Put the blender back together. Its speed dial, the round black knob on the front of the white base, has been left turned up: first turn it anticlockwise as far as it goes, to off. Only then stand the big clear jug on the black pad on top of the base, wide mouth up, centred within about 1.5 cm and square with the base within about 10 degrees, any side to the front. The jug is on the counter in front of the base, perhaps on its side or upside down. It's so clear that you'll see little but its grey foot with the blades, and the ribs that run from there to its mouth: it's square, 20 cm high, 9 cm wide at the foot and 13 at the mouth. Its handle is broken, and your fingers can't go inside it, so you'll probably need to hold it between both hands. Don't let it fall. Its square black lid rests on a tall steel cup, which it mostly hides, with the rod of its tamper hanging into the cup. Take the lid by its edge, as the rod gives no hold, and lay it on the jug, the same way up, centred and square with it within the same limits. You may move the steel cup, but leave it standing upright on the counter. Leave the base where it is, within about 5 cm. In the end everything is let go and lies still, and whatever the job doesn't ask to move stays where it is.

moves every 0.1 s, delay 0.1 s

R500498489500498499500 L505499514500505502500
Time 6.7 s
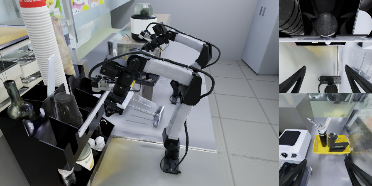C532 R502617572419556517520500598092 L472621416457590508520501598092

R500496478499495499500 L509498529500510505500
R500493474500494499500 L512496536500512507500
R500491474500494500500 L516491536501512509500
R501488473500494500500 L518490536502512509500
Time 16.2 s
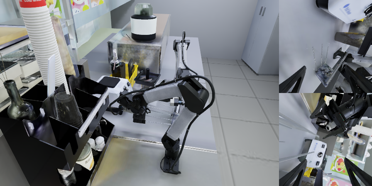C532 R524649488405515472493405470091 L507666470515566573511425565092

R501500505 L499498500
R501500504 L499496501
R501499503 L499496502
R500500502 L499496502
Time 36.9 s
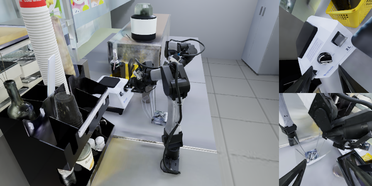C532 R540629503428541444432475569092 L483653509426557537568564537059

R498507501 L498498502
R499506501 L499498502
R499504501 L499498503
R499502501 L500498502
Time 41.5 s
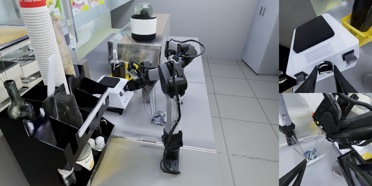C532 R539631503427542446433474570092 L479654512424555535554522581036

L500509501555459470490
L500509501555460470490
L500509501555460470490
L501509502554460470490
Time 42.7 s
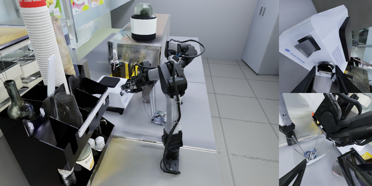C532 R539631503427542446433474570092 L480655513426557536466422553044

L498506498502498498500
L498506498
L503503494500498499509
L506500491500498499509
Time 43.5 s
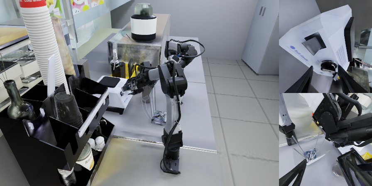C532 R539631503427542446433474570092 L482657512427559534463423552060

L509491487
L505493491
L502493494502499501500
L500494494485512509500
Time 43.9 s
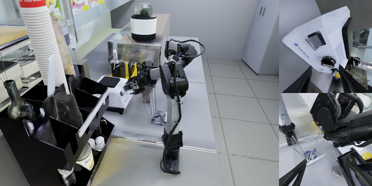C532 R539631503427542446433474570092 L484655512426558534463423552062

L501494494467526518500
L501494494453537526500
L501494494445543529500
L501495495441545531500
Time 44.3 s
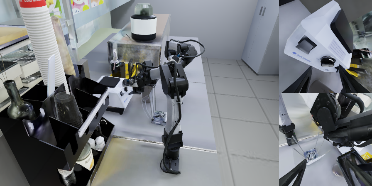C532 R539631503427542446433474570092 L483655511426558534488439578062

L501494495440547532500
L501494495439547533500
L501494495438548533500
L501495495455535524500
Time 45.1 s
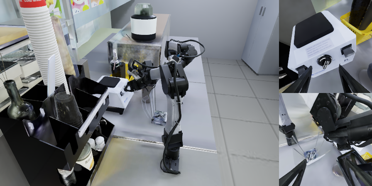C532 R539631503427542446433474570092 L483654511426557535557527577062

L502495495498502502500
L502495495
L502495496
L502495496
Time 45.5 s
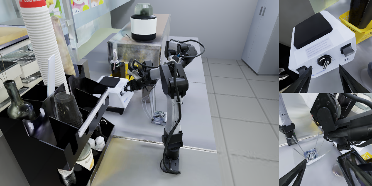C532 R539631503427542446433474570092 L483654511426557535559530575062

L502495495
L502495496
L502495496
L502495496
R500503500496502498500 L506486487498503502500
R500506499493505496500 L509478478495505504500
R499508498489507493500 L514467473494509505505
R498506498486509491500 L516464472494511505505
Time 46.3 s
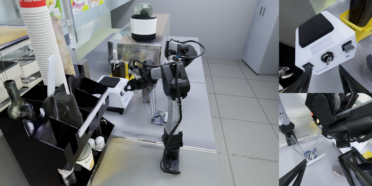C532 R539632503427542446434477572092 L484650507426558535560533573063

R499506497485509490500 L517468470492511506506
R499506497485509489500 L518473469491510506500
R500505496486508490500 L516481473492509506500
R501506496486508489500 L517484472493509507500
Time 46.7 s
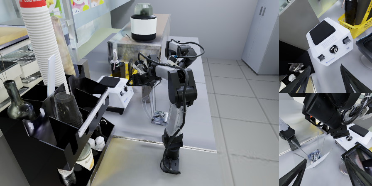C532 R539634502426542447439492579092 L489638498427556538565541564070

R502507495485507488500 L519486468491509508500
R502506495488506490500 L516490472492507507500
R501507496487506490500 L517489472493507508508
R501507496486507489500 L520493469492508509508
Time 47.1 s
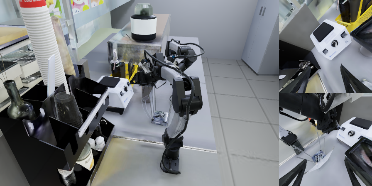C532 R539635501426542447445508583092 L495632490427554542568549555072

R501506497488506490500 L518495471493507508500
R501505497486507490500 L518493469494508509500
R501506496485508489500 L520495467492509509500
R500506497486507490500 L518497470493508509500
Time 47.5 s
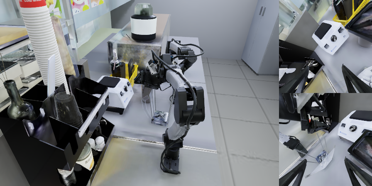C532 R539637501427542447452523585092 L503629481428552546569557544077

R500506496485508489500 L517496470494509510508
R500507496484509488500 L518499467493510511508
R501506497487507490500 L513501474494507509500
R501507497487507490500 L511500475495507509500
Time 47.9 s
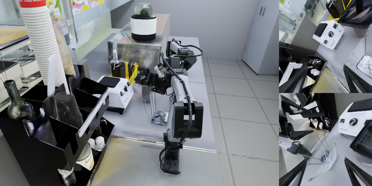C532 R539638500426542447462539584092 L511626472430548552569565532084

R501507496485508489500 L512504473494508510500
R500507496484509488500 L514508473494510511506
R500508496484509488500 L512506475498510510506
R500508496484509488500 L510510481498509510505
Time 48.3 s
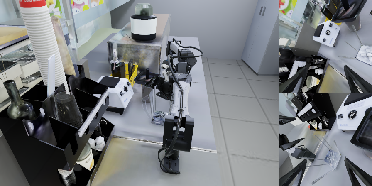C532 R539640499426542447474554580092 L517626464434545559566572519089

R501509497484508488500 L509514485498509510500
R501509497484508488500 L509520490498508510500
R500509497484509488500 L509523493500507510500
R500510497484509488500 L510529498501506510500
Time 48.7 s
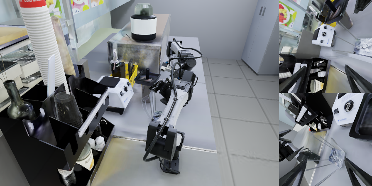C532 R538643498426542448487567573092 L522631460439542568560580505091

R500511497484509487500 L510533501503505510500
R501512497485508488500 L508536503503503510500
R501512497486508489500 L506537504502502510500
R501510497490506492500 L502527502502500508500
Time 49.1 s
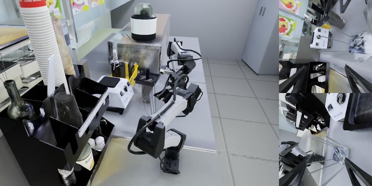C532 R538645497426543448502578562092 L527643461442537573551586497091

R501509498492505493500 L500526501502499507500
R501508498493504494500 L500526502503499506500
R501507499494503495500 L498525501502499506500
R501506499495502495500 L497522500500499507500
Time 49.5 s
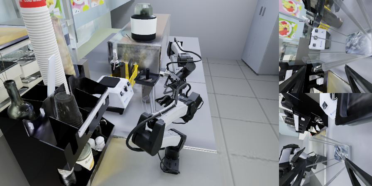C532 R538648497426543449510583555092 L528652462441533574546589497091

R501506499496502496500 L498518499500499507500
R501505498496501496500 L498517499499499507500
R501505498497501497500 L498515500500499506500
R501504499497501497500 L497513499501499504500
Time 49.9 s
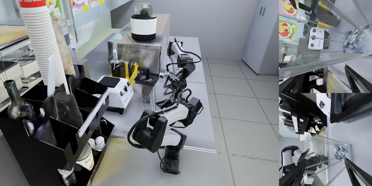C532 R538649497426544449514584552092 L529657463439531573541591496091

R501504499498501498500 L497512498501499504500
R501500499497500499500 L498507499501499503500
R501497499 L498503499
R501494499 L498501499502499499500
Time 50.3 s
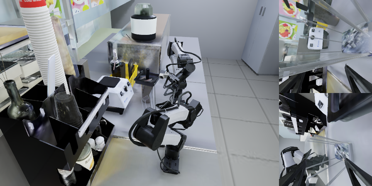C532 R538650497426544449516585550092 L529660463439530573539592495091

R501495499 L498501499
R501494499 L498501499
R501495499 L498501499
R501494499 L498501499
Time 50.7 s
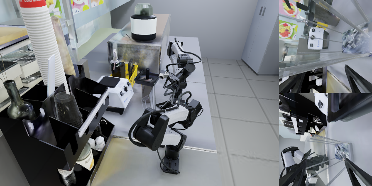C532 R538650496426544449516585550092 L529659463439530573540592496091

R501495499 L498501499
R501494499 L498501499
R501495499 L498502499
R501495499 L498502499
R501495499 L498502500
R501494499 L498502500
R501495499 L498503499
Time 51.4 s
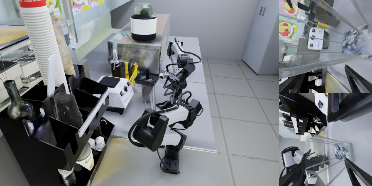C532 R538650496426544449516585550092 L529659463439529574541591497091

R501494499 L498504498
R501495499 L498504498
R497491492497501502500 L501508504498500501500
R494487485496502503500 L504512510497500501500
R497489479496500501500 L509511514495503500500
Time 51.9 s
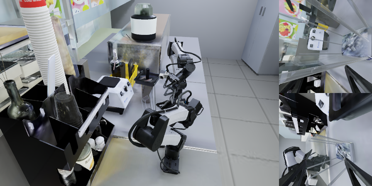C532 R538649495426542448516587547092 L530659465440529575543590500091

R501490477496497499500 L513510515493506500500
R507485478493495496500 L518502514496509496500
R514480475488492493500 L522495513500510491500
R513475477487493493500 L518490510501508492500
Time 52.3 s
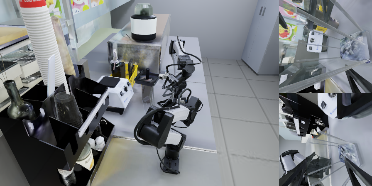C532 R536649492423541451515586549092 L531659468440530574542591497091

R511470480488494495500 L515485509502507493500
R507459483486495496500 L512477509503507493500
R503449485484497497500 L510468510504506493500
R500440486482497498500 L506461512505506494500
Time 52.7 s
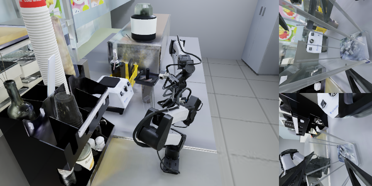C532 R536648492424543451515585551092 L532659468442531575543590495091

R498435487480496498500 L504455514508506494500
R496434486483495499500 L503450518506507494500
R496435485487494500500 L503445522503508495500
R492431484487493502500 L500441527501510496500
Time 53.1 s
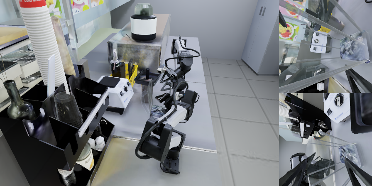C532 R532637494421540453515586548092 L527649469440529575543590499091

R489431483488492503500 L499441531501512496500
R486433483489490503500 L498440536502515496500
R484434481490488504500 L498438540503518497500
R480437480491486505500 L496439544504521498500
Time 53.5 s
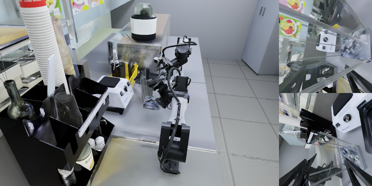C532 R523621498415534459513588546092 L517634473434531569543590501092

R478439479492485506500 L496439547505523498500
R476442478493483506500 L496441550506526499500
R475443477493482507500 L496441553507528499500
R474444476493481507500 L495442555508529500500
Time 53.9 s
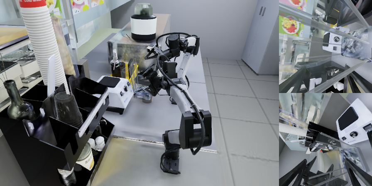C532 R508607504410529468512588545092 L503620479431531565542591500092

R473444475493480508500 L496441556509530501500
R471446475492478509500 L496443558511532502500
R470447474492476509500 L496445559511533502500
R470450472492474509500 L497451561511535502500
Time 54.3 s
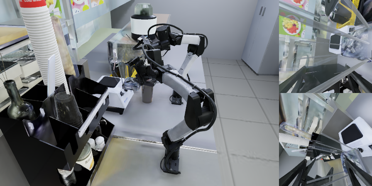C532 R492597512406525477512587547092 L486609487432532566541591499092

R470449470492473510500 L499450562512536503500
R473452469492472510500 L503453562512538504500
R475456466492471510500 L507455563512539504500
R480460462492469511500 L513461561513539504500
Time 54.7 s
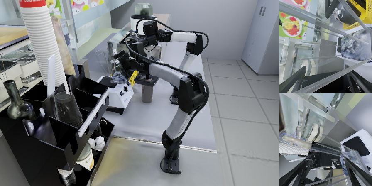C532 R474592520405524482513587548092 L468604495435531570542591498092

R484464458492469511500 L517466559513538505500
R491473453493468508500 L524475555512536504500
R495479449492467507500 L529479552510535503500
R500488446491467504500 L535491548508533501500
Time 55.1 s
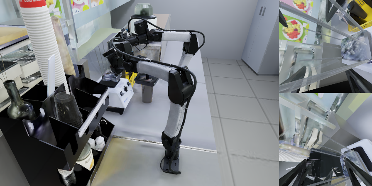C532 R461593527404524483513587548092 L456604502441528576541591498092

R504496443490468502500 L538501545507532500500
R510498440490468501500 L543504543506531500500
R512501437489468501500 L546508540506529499500
R514503435489468500500 L547511538505528498500
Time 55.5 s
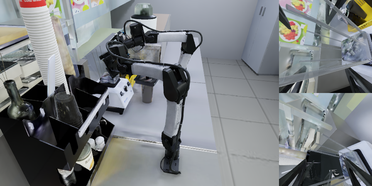C532 R457599530405527483516587547092 L452609505444528578542591497092

R515502434489469500500 L548511537505528498500
R516506434489469498500 L549516537504528497500
R516513435488469496500 L549522537503528495500
R515512451492476496500 L539519526501521495500
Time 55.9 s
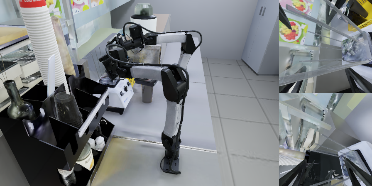C532 R456601530405525482515587547092 L451611505444525579539592499092

R513510466496484497500 L528516515500513494500
R509511478498490496500 L517516507499507494500
R506513491500496496500 L506517499498501495500
R505513499501498496500 L501515493498499496500
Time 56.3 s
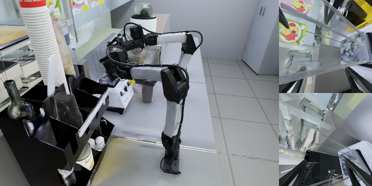C532 R456601530405526481514587546092 L452613505445526580540592498092

R504510507502501497500 L496513488498497496500
R505503507501500499500 L497509486499499497500
R507501506501497500500 L499505486500501499500
R508501510 L501504485
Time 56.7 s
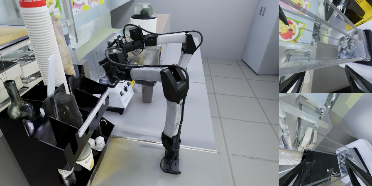C532 R457604530406528481517587547092 L451616503444529578542591497092

R509501511501498499500 L503500485501503500500
R506499506 L504494491502503500500
R503496501501499501500 L504492497502502501500
R502496500 L505493500502503501500
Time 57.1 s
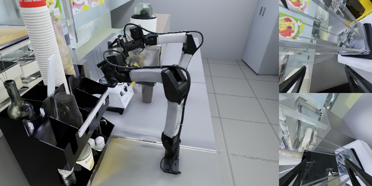C532 R458604533406529481517587546092 L449617500444529578543590497092

R503496500 L505494500
R503496500 L505494500
R503496500 L505494500
R503496500 L505494500
R503496500 L505494500
R502496500 L504494500
R502496500 L503496499
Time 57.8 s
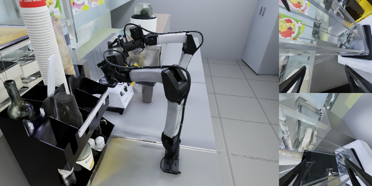C532 R458604534406529481517587546092 L450616500445528579543590497092

R502496500 L501498499
R502496500
R502496500
R502497500
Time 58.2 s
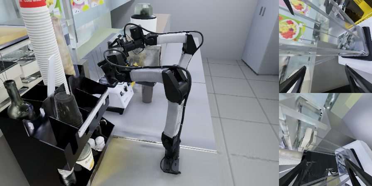C532 R458604534406529481517587547092 L451616500446527579542591497092

R502497499
R501498499
R501498499
hold
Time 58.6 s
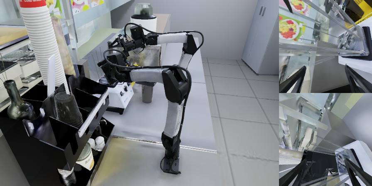C532 R458603534406528481516587547092 L451615500446527579542591498092

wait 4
R505491501498500500500 L509503498502498496500
R509484503497500501500 L518505497505496492500
R509479504497500502500 L523504496508495489500
R509477503496501503500 L525503498510495487500
R508480502496501502500 L523504499510494486500
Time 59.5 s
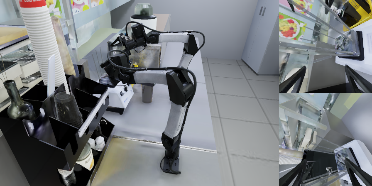C532 R461602535406530481518587547092 L456616498446526580546589502092

R508483503496501500500 L523506499510494485500
R509483504496501500500 L523506501512493483500
R511482505495501501500 L524506501513492482500
R512481505495502501500 L525506502514492481500
